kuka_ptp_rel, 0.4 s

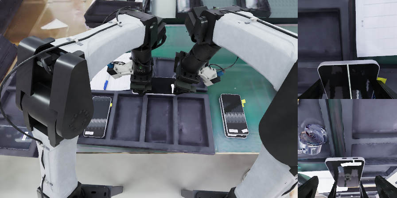R joints 15 113 93 -65 -19 109, 369 -72 116, 0 33 -94, -100 4 2, 92. L joints -26 124 106 -72 0 -115, 373 46 85, -1 2 -100, 100 -3 -1, 76. Camera 54 2 572, 47 4 -88, 5 -100 -2

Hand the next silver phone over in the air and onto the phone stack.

R: PTP_REL {A1 1.48, A2 2.95, A3 -2.14, A4 5.25, A5 0.02, A6 -0.22}
R: GRIP(92.2)
L: GRIP(55.5)
